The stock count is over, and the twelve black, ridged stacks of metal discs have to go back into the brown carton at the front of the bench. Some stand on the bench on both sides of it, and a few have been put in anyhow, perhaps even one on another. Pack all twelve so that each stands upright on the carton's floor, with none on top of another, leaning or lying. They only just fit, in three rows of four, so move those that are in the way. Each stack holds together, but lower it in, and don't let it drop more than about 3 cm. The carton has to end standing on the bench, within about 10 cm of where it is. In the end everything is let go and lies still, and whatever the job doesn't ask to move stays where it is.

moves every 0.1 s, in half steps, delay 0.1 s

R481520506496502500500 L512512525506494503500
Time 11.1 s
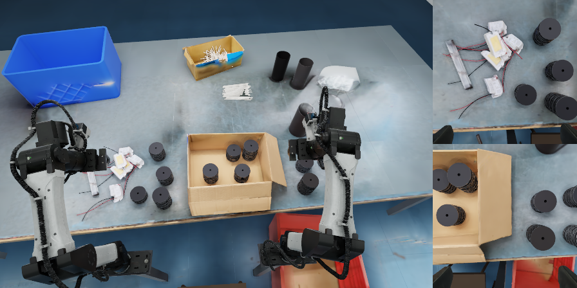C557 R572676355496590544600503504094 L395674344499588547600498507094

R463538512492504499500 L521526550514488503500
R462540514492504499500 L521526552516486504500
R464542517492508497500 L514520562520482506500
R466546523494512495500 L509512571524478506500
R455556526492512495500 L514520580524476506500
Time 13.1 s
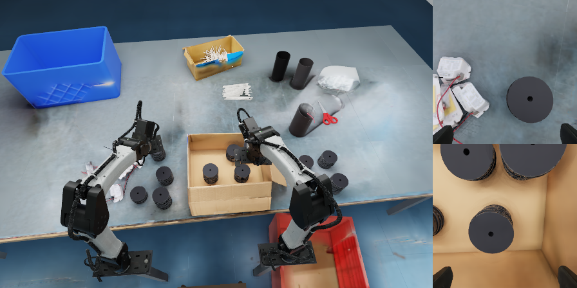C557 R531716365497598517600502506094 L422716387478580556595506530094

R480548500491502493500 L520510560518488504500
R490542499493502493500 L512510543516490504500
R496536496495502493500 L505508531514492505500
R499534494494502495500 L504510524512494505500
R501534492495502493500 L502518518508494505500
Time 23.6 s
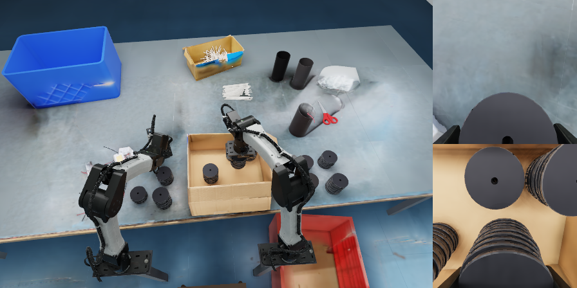C557 R521720374501599511600499506068 L427737395474571565594503535081

R498508504 L502494504502500500495
R495518510504500502490 L502494504502500500495
R493540511506500503490 L502494504502500500460
R493560513508500503490 L502494504502500500460
R493564513508500505490 L501476508504498498460
R492560515510500505490 L501456512508498499460
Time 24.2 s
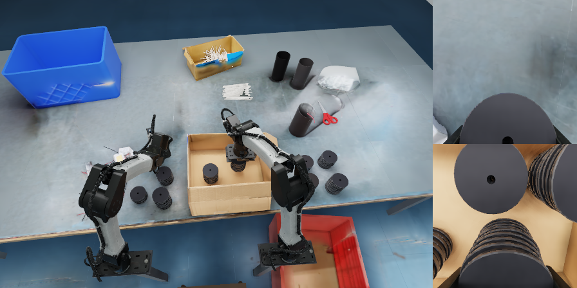C557 R522727374501599510600498506068 L427737395474571565594502535067

R493546513510500505490 L502430516512498499460
R493536511508500505490 L502410520518498498490
R495518510506500503490 L505392513518496498490
R495506510 L508374505516496498490
R495500508504500502514 L515360493514494499490
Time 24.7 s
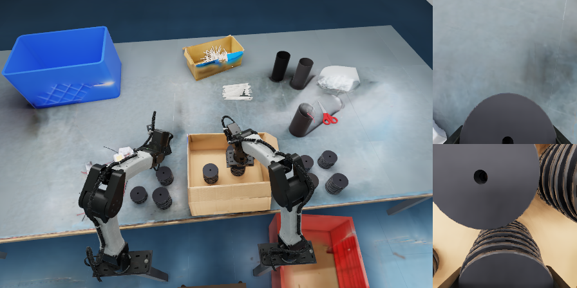C557 R522736373500599512600499506068 L428732397475571566594502534067

R497500506502500502508 L519354486512492499490
R502470500502500500507 L522364476510490501490
R505440492 L521376468506488505490
R515414489500500500500 L519400468503486506490
R527394487498500500500 L517416469501486508490
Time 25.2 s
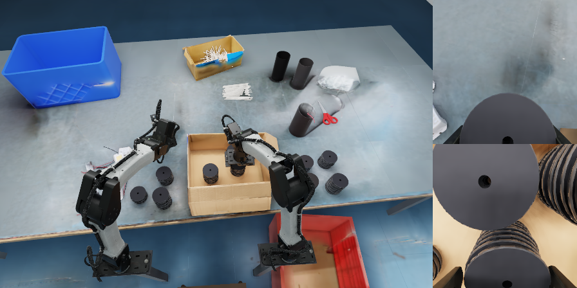C557 R522734374499599514600500506076 L438714396478570567595499532067

R538394482 L515430473501486510490
R561412476490500495500 L512436475501486510490
R577428473488502495500 L512444479501486510490
R583438474486500495500 L514454481501484510490
R586444480490498497500 L516462483501486510490
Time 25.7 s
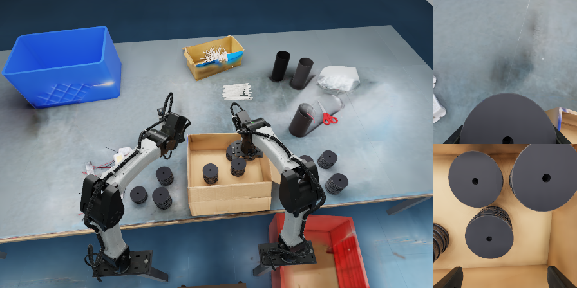C557 R530717374500599515600500504076 L448702393477570568594499533067

R585448490494496499500 L518464484501486510490
R585454494498496502500 L517460486503486510490
R583464498 L519460486505486511490
R582470500500496504500 L519464486505486511490
R580476502500494504500 L520468484503486512490
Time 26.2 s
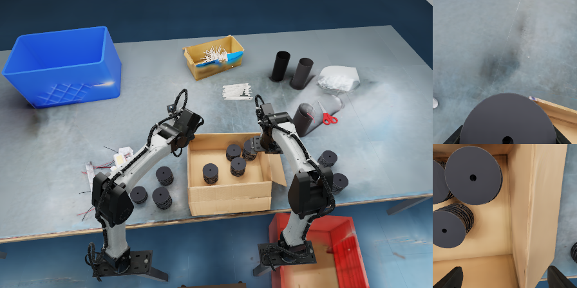C557 R548710375502599515600498502076 L458696391477570567594499533067

R578486505498494504519 L521476486503484512490
R575496509498494504519 L521482486503484512490
R575504513497496506510 L520486484505484515490
R575510517497496506500 L517494486505484515490
R576518521495496506500 L517500488505484515490
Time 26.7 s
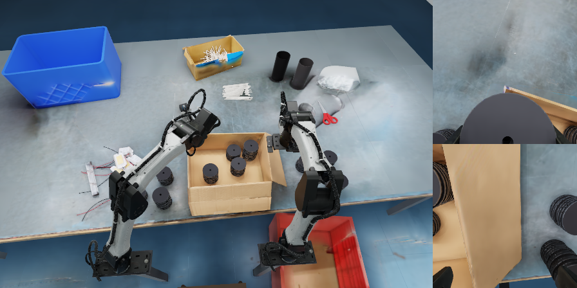C557 R567709376504599515600496499094 L471693390476570567594498535067

R574524525495496506500 L517504492505482513490
R546524523495494506500 L499502492505484515490
R549524517493494507500 L490512495505482513490
R557520517495496508500 L484520496505480515490
R575522517493498507500 L490526503507478511490
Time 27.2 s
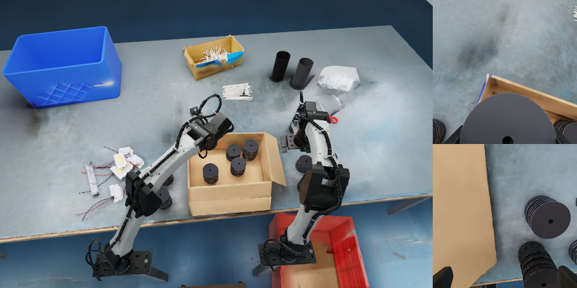C557 R581712378504599512600496499094 L479697389474571566592498538067

R557520512493498507500 L488518503507482513490
R553524511493496509500 L484524502507484513490
R555524511493496509500 L481524506507484511490
R569528511491498509500 L481530512509482509490
R554526503489500509500 L481526512509486511490
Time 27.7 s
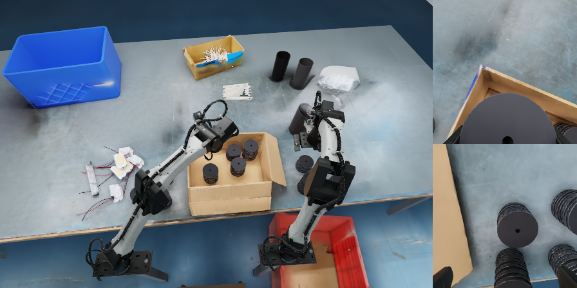C557 R596714380504599512600496497094 L482704389471571564590498544067

R550528501489498511500 L478536516509486511490
R552528501487498511500 L476540516507486511490
R568532505489498511500 L474550518507484511490
R551532497489500511500 L474538516507486511490
R551534495489500511500 L469544513505486513490
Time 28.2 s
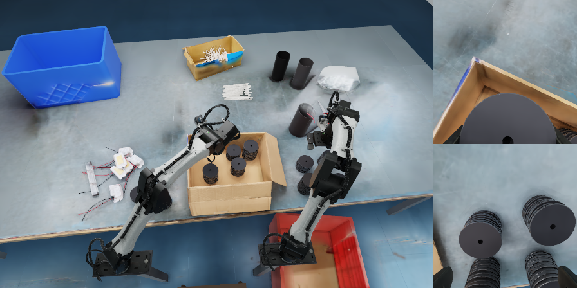C557 R610717383505599510600495494094 L483712391470572563588496547067

R548532501489500511500 L467546511503486514490
R558530508491500511500 L465548511501486514490
R550534501491502511500 L465546509501488514490
R533544491489500513500 L463544509501488514490
R513548493489498513500 L463536509501490514490
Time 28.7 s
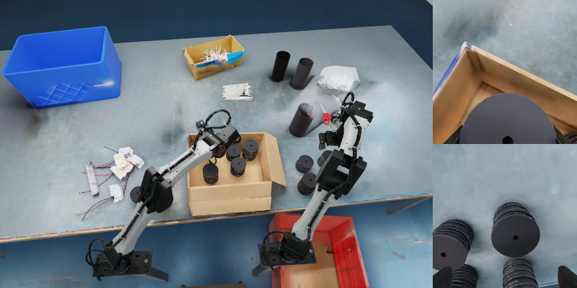C557 R623720384506599509599495491094 L484720391467573561587498549067

R504550498491498511500 L463532510503490514490
R504548500493498511500 L461530510503490514490
R506544501495500510500 L459530510501490514490
R508544503495500510500 L459526510501490514490
R510546503495500510500 L459524510501490514490
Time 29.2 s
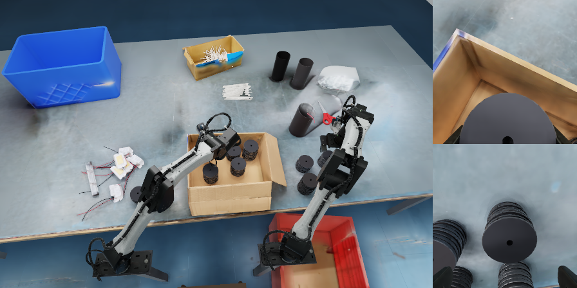C557 R625723384504600507600496492094 L484725391467573560587499550067

R510550505495500510500 L459524510501490514490
R510548505497500510500 L459526508501490514490
R509538507499500508500 L457522508501490514490
R505532507499500508500 L457518506501490514490
R502532504497500508500 L459512506501490514490
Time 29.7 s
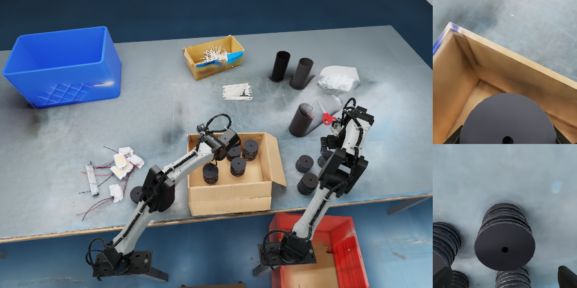C557 R627727384504600505600497492094 L484727392466573560587499550067

R500532504497500508500 L459510506501490514490
R500532504497500510500 L459510506501490514490
R500532504497500510500 L459506506501492514490
R500526504497500508500 L461502504503492512490
R500510502 L468498501503494512490
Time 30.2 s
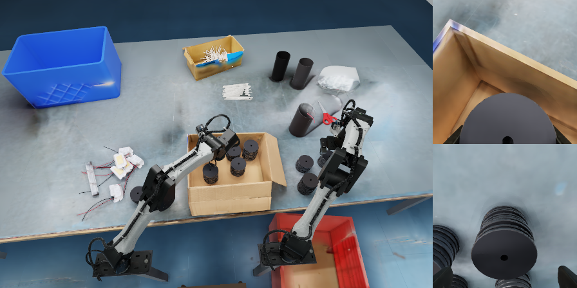C557 R627730384502600504600499492094 L482729393464573559586500552067

R499494506 L480498498501496508490
R500490504 L494488497
R500492502 L500490498
R498496500 L502490498
L502492498
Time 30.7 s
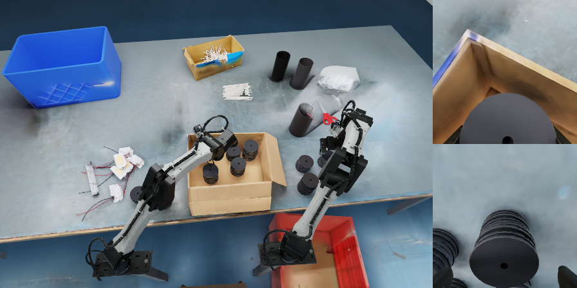C557 R627731385500600505600500492094 L478730393460570558584503554067

L502492498
L504492498
L504492498
L504492500
L504492500
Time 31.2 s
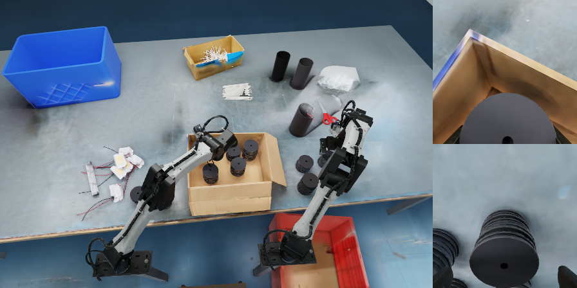C557 R627731385500600505600500492094 L478730393459570558584504554067

L504492500
L504492500
L504492500
L504492500
L504492502
L502492502
L502494502
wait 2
R502518500 L500508500
R504538502 L500518500
R502546498 L500518498
